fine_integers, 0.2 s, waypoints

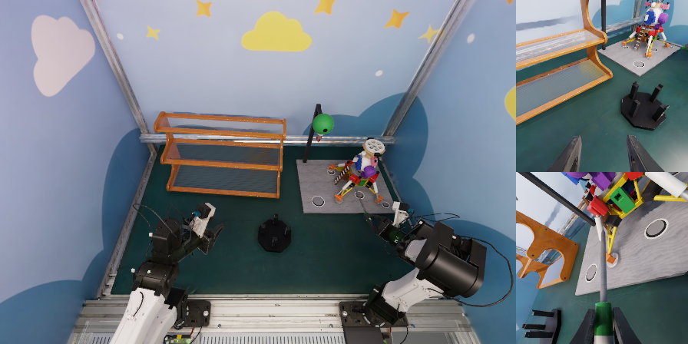R 308 -364 86, 84 45 -30, 9 -66 -74, 15. L 222 187 199, 73 -59 -34, -63 -78 0, 44. Camera -138 74 882, 64 -2 -77, 0 -100 2
30830,-36431,8568,-20195,4090,-11602,1540,22151,18730,19901,21677,-7678,15259,4431

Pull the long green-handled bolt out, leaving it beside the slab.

29618,-27867,7162,-22558,-3684,-13142,0,22180,18685,19917,21623,-7669,15264,4438
